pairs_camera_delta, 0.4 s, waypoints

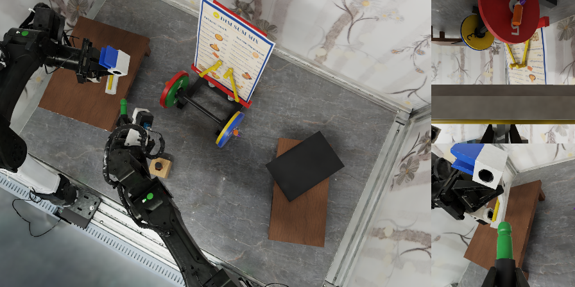R -233 -54 801, -32 -80 51, 81 4 58, 19. L -263 -198 828, 94 16 31, 10 -98 20, 14. Camera 1022, -1 -18 -98

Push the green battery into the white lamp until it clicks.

R: position x=-21 y=-36 z=-31 rotation rx=-1.2 ry=-5.1 rz=+10.5 grip=-19 | L: position x=+0 y=+0 z=+0 grip=-14
